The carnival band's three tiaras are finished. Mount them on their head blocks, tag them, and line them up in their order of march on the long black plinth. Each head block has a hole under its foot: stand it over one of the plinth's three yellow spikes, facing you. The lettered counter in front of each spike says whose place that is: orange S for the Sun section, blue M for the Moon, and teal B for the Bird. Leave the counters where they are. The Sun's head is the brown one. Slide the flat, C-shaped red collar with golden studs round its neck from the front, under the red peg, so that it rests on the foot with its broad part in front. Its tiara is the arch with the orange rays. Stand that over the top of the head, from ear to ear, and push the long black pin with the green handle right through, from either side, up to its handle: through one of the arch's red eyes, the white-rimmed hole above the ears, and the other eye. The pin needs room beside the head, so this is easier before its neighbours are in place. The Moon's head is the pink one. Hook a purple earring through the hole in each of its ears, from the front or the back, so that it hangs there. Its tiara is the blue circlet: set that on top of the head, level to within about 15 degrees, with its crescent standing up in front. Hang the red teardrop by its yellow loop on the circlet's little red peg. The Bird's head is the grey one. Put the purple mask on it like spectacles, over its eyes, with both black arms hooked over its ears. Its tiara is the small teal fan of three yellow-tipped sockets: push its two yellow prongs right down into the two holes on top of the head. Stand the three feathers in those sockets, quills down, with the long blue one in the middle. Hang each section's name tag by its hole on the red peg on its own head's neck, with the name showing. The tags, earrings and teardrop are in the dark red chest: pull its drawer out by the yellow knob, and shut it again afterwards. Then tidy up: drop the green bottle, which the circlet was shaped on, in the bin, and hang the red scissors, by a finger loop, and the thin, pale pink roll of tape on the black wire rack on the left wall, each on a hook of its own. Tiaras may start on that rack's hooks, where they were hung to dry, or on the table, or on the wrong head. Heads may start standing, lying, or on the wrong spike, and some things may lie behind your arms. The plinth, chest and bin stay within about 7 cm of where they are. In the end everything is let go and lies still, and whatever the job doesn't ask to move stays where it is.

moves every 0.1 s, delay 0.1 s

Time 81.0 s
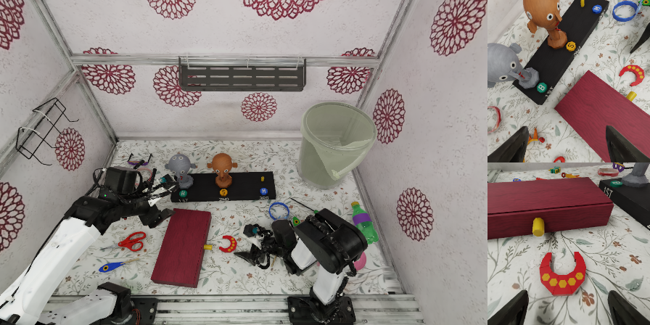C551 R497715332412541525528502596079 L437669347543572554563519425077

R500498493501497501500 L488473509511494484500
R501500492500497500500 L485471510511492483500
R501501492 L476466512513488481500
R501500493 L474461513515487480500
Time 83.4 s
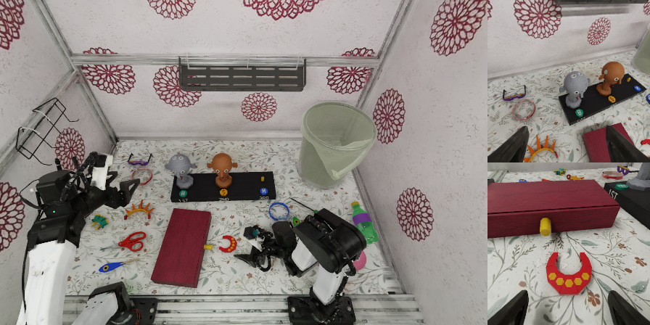C551 R497714330411540523525501597079 L415649355536536586593496463077

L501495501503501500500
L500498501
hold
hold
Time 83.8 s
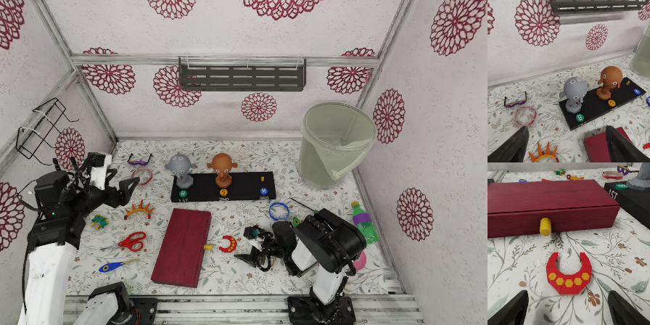C551 R497714330411540523525501597079 L415647355537533587592498462077

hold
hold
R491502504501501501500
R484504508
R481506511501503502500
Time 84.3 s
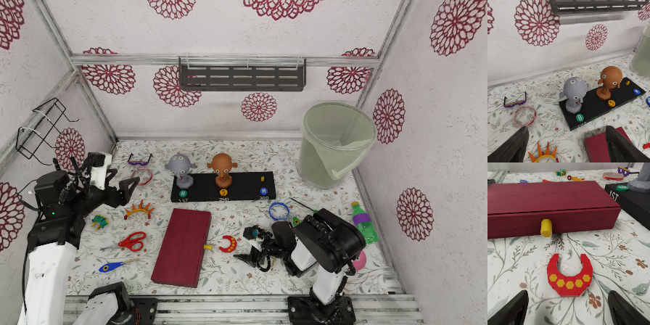C551 R495715330411540521523500597079 L415648355537534587592497462077

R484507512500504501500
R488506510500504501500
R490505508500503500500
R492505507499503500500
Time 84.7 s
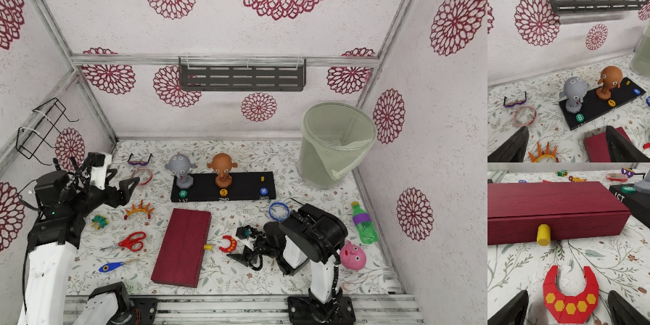C551 R490716332410539522524500597079 L415648355537534587592497462077

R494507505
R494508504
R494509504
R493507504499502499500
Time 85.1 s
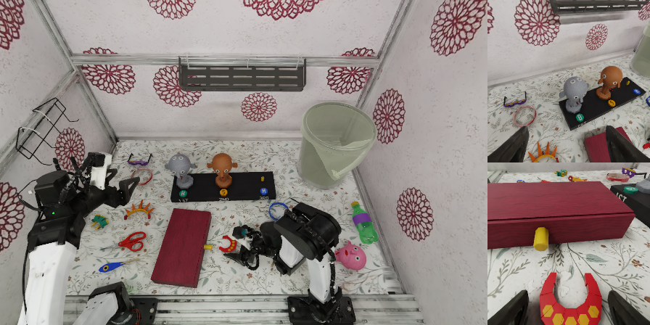C551 R487718332410539522524500597079 L415648355537534587592497462077

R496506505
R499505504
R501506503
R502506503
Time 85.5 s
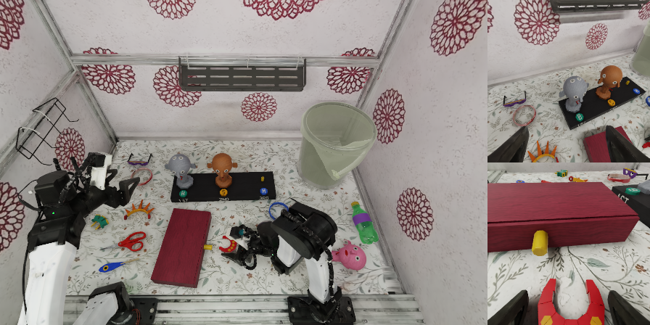C551 R486718333410539522524500597079 L415648355537534587592497462077

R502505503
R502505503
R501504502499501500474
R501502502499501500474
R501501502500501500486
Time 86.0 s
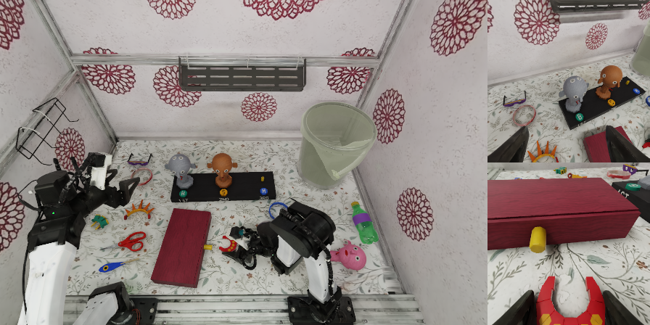C551 R486719333411539522524501597063 L415648355537534587592497462077

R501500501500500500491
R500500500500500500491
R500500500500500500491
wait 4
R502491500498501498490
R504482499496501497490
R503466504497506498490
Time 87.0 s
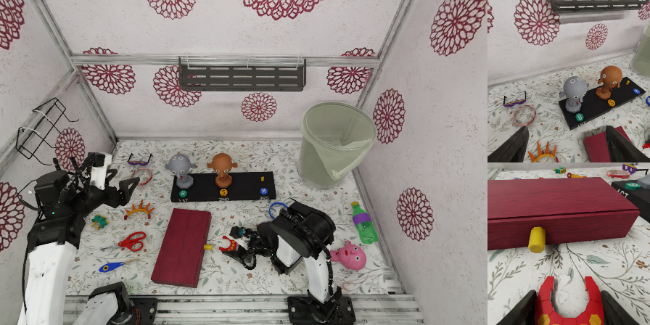C551 R486717333411540522525501597063 L415648355537534587592497462077

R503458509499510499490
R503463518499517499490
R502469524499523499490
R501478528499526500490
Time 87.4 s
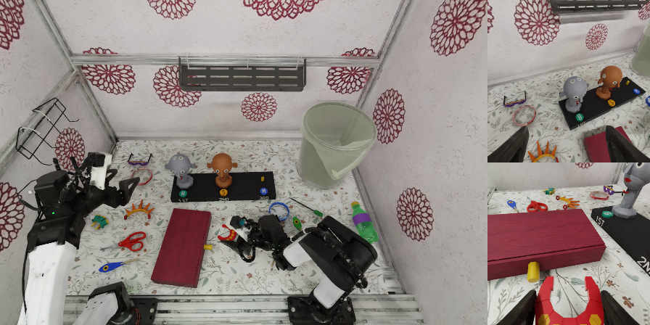C551 R486701338413535535537498593063 L415648355537534587592497462077

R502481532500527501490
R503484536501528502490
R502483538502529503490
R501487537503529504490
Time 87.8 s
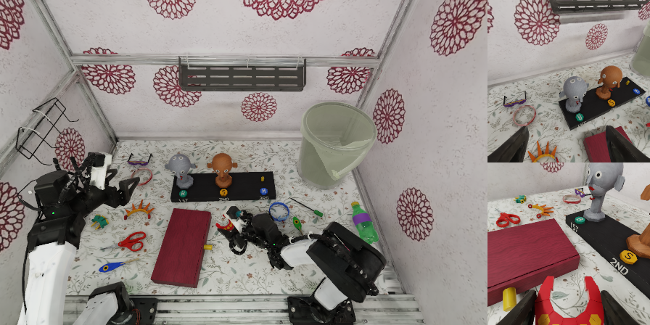C551 R485696346424534555558498581063 L415648355537534587592497462077

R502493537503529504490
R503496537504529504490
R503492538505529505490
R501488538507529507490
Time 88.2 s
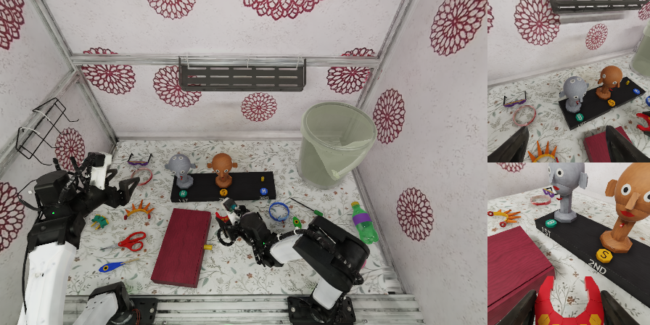C551 R484699356441535573577497564063 L415648355537534587592497462077

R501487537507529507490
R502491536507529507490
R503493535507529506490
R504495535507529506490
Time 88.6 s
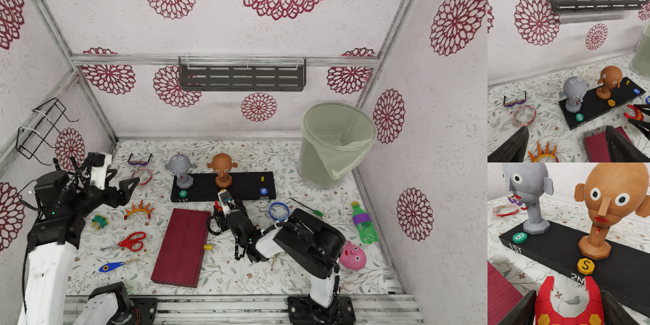C551 R482700367461530587591496542063 L415648355537534587592497462077

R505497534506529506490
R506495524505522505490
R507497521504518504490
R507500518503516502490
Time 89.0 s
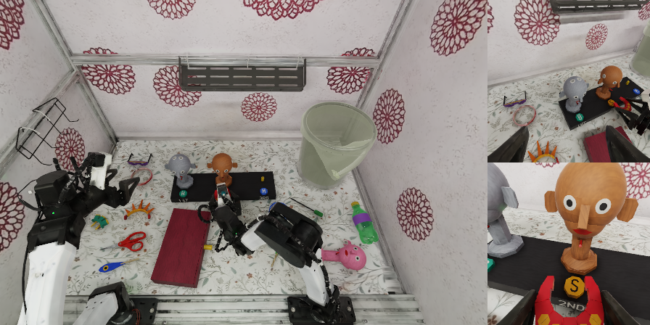C551 R482700376480524595598499521063 L415648355537534587592497462077

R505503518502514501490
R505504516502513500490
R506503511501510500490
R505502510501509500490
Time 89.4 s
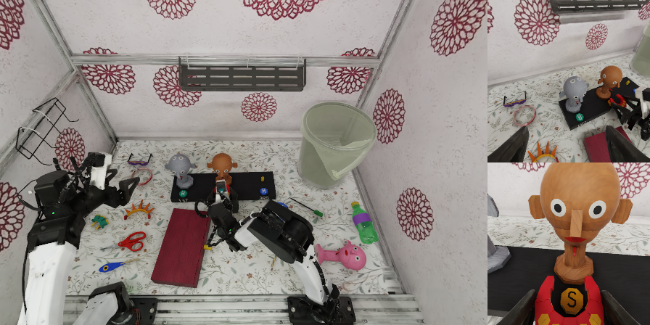C551 R481702380489522597599501511063 L415648355537534587592497462077

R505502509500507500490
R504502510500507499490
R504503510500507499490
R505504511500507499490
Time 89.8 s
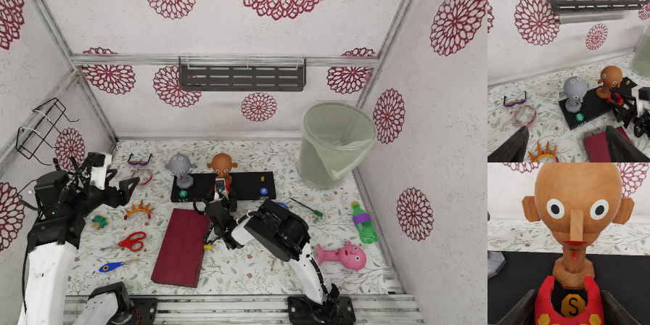C551 R480702383492521597600502507063 L415648355537534587592497462077

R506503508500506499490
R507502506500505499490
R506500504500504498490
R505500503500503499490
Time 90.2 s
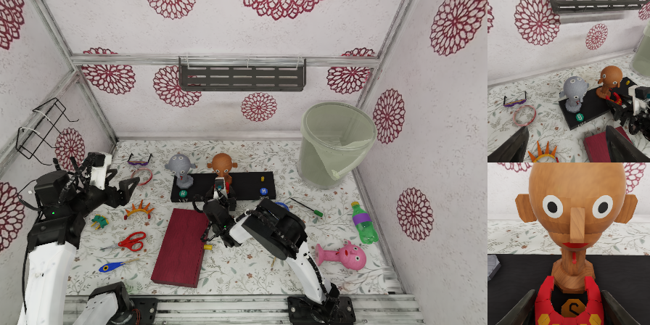C551 R481703384495521598600502505063 L415648355537534587592497462077

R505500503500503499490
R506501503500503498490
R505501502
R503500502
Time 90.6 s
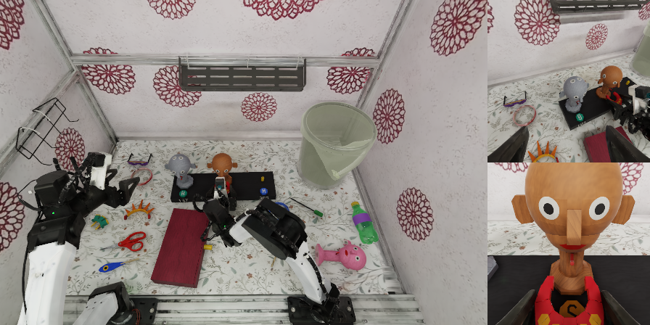C551 R481703385497521598600502503063 L415648355537534587592497462077

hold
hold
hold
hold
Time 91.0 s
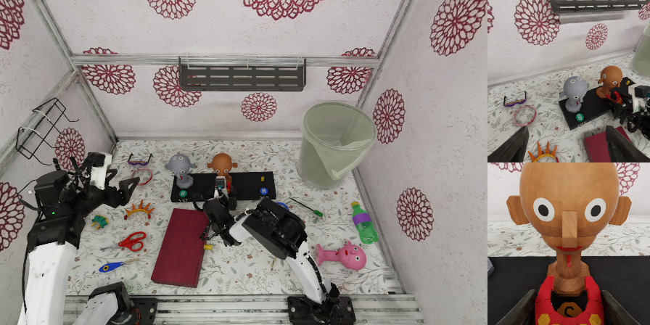C551 R482703385498521598600501502063 L415648355537534587592497462077

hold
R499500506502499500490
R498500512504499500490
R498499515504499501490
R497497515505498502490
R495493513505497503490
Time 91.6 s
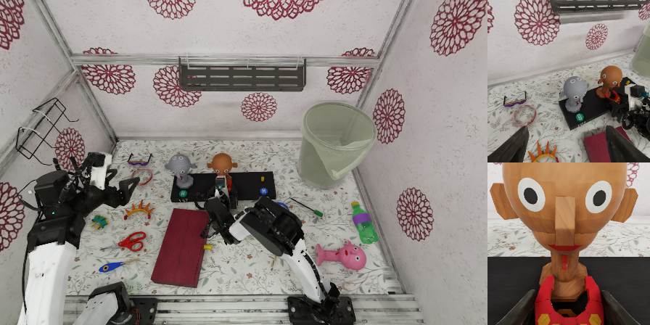C551 R483705389500520598600498500063 L415648355537534587592497462077

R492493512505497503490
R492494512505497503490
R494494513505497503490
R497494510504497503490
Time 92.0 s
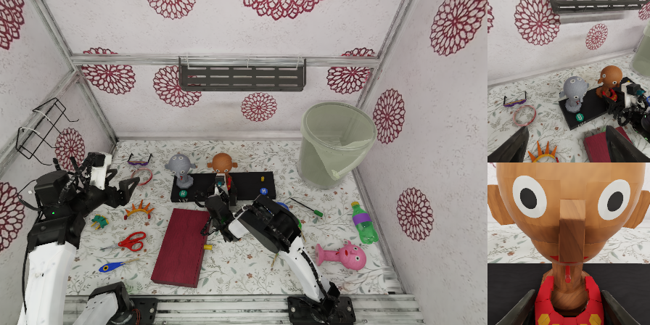C551 R482706392499517599600499501063 L415648355537534587592497462077

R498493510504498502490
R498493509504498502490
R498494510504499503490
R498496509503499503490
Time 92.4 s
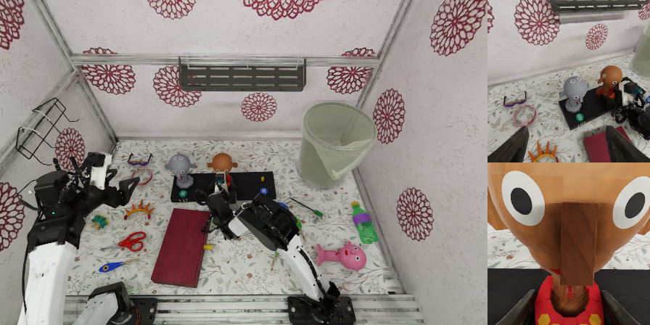C551 R482706395498515599600499502063 L415648355537534587592497462077

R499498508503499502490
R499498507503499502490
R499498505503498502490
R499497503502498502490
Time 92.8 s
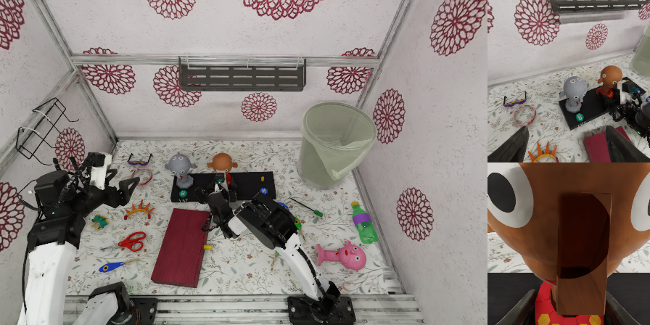C551 R482706396499513599600499502063 L415648355537534587592497462077

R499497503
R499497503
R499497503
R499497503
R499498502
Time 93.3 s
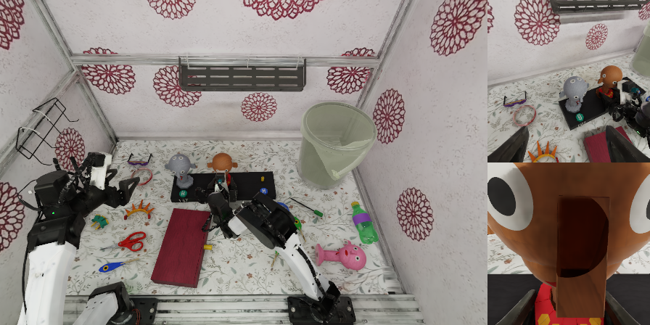C551 R482706397498513599600500502063 L415648355537534587593497462077

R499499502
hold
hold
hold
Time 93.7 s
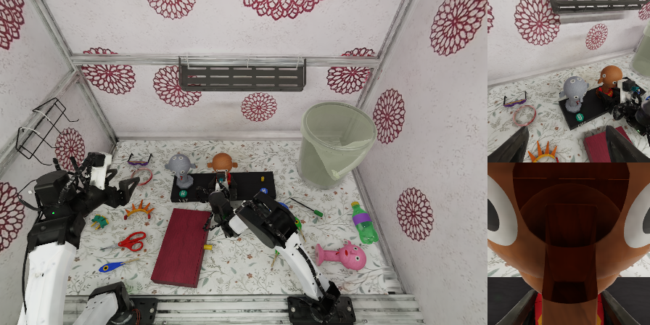C551 R482705397497512599600501503063 L415648355537534587593497462077

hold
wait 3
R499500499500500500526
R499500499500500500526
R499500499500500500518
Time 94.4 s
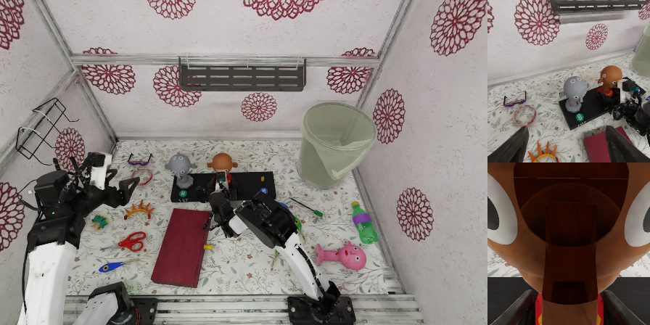C551 R482706397497512599600501503087 L415648355537534587593497462077

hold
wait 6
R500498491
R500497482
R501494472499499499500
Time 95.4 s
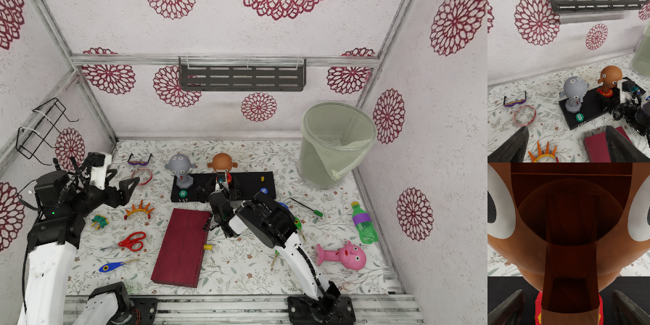C551 R482707396497513599600500503087 L415648355537534587593497462077

R500487465498498498500
R499469460496493492500
R498453459494489489500
R500447459492486486500
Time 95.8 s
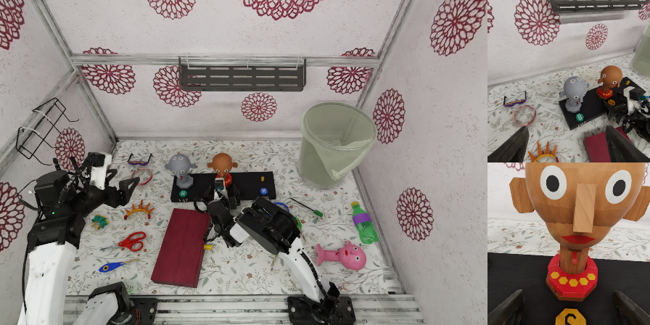C551 R481702384492517598599494509087 L415648355537534587593497462077

R500453459490483484500
R501472459487482481500
R504489459485481477500
R505499460484481476500
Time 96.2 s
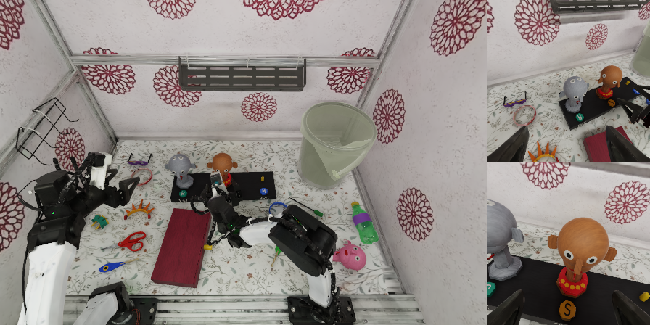C551 R480683374479523595596486525087 L415648355537534587593497462077

R506503460484481475500
R507504460484481476494
R508505460483481476494
R509505461483481478483
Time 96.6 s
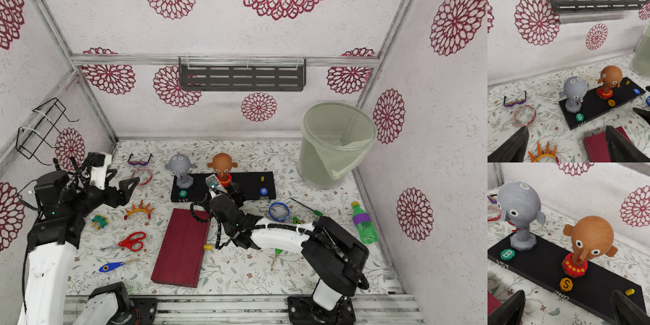C551 R481680364470540587586472543082 L415648355537534587593497462077

R508503462483481479486
R507502461483481481486
R507503461483480481493
R508505460483480482483
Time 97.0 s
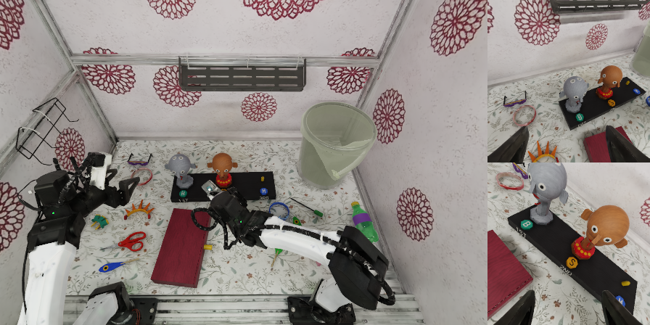C551 R482678355465557574572466561063 L415648355537534587593497462077

R509506460482481482487
R508508459482481483487
R507508459481481484493
R506512459481481484494
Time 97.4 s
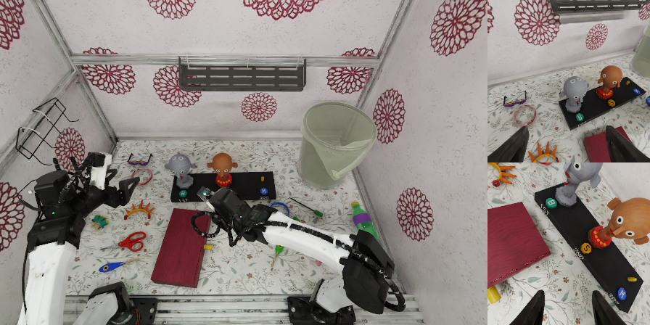C551 R483679346463572558555467576044 L415648355537534587593497462077

R504514460480481485500
R501521461479481485500
R499529462478481484500
R496538463477481484500
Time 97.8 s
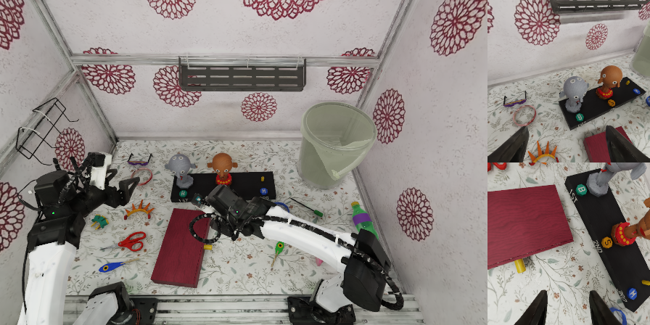C551 R481681339464584540538475589042 L415648355537534587593497462077

R493541464477481486500
R493541469480484488500
R494537473483487491500
R495530477486489493500
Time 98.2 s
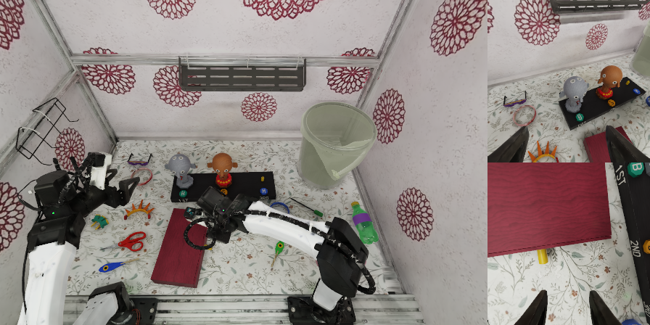C551 R477694333470593520523487597042 L415648355537534587593497462077

R496523481488491495500
R498516483490493496500
R500514485491494496500
R501512486492495496500
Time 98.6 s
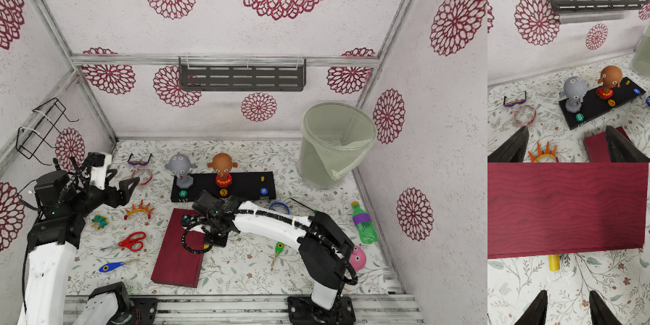C551 R475700331472595511517493598042 L415648355537534587593497462077

R502513486493496496500
R503513486493496496500
R503512486493497496500
R503513487493497496500
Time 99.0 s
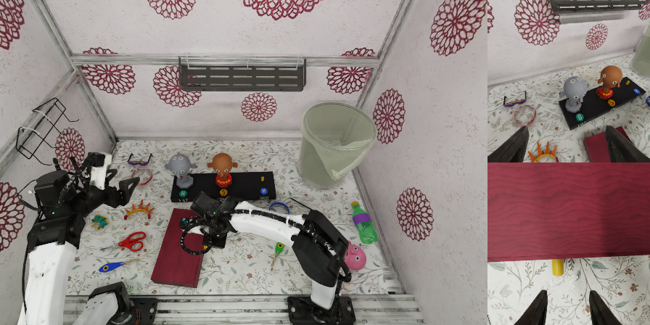C551 R474703330473596508515495599042 L415648355537534587593497462077

R503511488494497497500
R503508489494497497500
R503505489495497498500
R503504490495498498500
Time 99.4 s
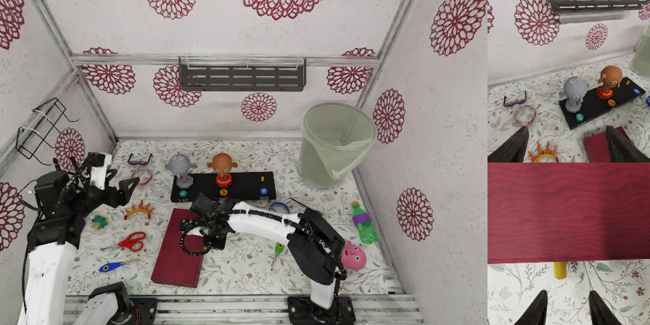C551 R474705329475596507514497599042 L415648355537534587593497462077

R504503490495498498500
R504503490495498498500
R504503490496498498500
R504503491496498498500
